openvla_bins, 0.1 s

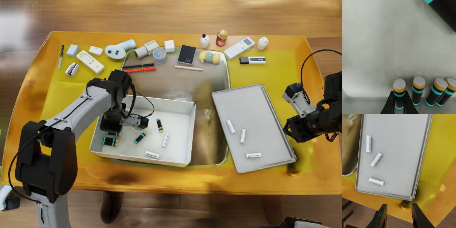R 351 41 706, -12 17 98, 92 -34 18, 36. L -198 42 863, -15 41 90, -12 90 -43, 13. Camera 818, 0 -44 -90

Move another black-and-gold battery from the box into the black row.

128 128 128 128 128 128 99 128 127 128 128 129 128 0
